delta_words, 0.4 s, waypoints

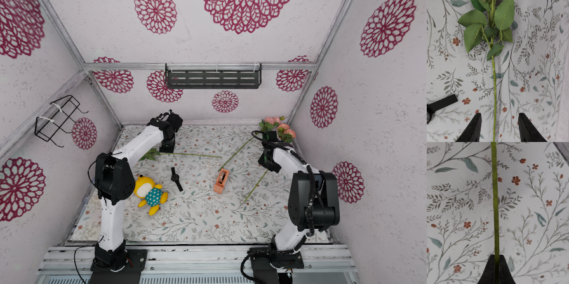R 285 713 438, 26 92 28, 78 -3 -62, 3. L -244 678 533, -26 90 36, 1 -37 93, 41. Camera 797, 0 77 64, 100 0 0

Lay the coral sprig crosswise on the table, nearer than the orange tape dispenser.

R right 1 up 21 away 6 tipaway 3 close 3 L down 1 tipaway 0 open 1
